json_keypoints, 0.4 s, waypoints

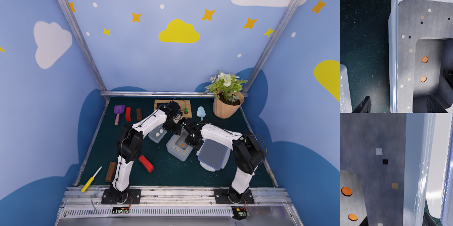R 280 -104 48, 9 -1 -100, -58 -82 -4, 51. L 353 10 98, 6 -31 -95, -56 -80 23, 60. Camera -121 65 880, 63 -2 -78, -1 -100 2
{"right": {"points": [268.8, -102.4, 167.4, 300.1, -75.3, 49.4, 259.4, -132.8, 46.4]}, "left": {"points": [346.4, 47.9, 211.9, 331.0, -21.5, 107.2, 375.9, 42.2, 89.0]}}

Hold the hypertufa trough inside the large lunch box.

{"right": {"points": [269.1, -102.2, 167.8, 300.3, -75.3, 49.8, 260.1, -132.2, 46.8]}, "left": {"points": [341.3, 30.7, 167.6, 331.7, -37.0, 61.2, 376.8, 27.4, 46.2]}}
